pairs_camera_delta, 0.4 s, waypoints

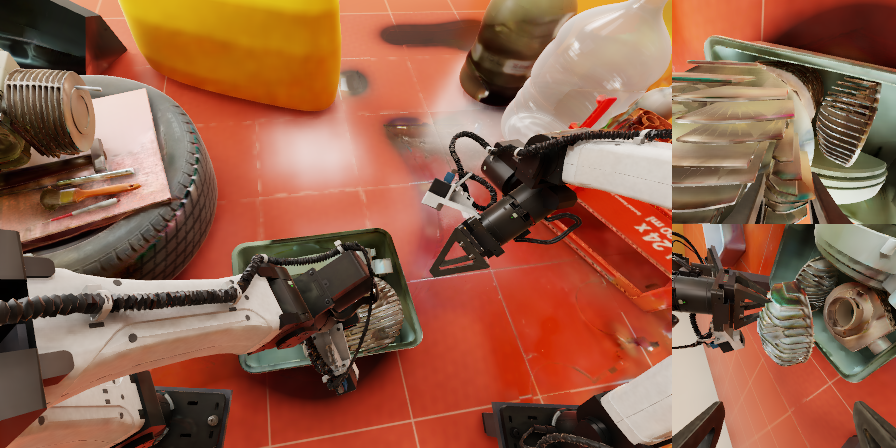R 170 65 523, -72 61 33, 39 -3 92, 93. L 2 159 567, 27 29 92, -91 39 15, 31. Camera 797, 6 -47 -88

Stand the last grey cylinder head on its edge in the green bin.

R: position x=-6 y=+1 z=-8 rotation rx=-1.2 ry=-1.5 rz=+0.6 grip=+1 | L: position x=+35 y=-26 z=-16 rotation rx=+4.8 ry=+8.9 rz=-4.6 grip=-31
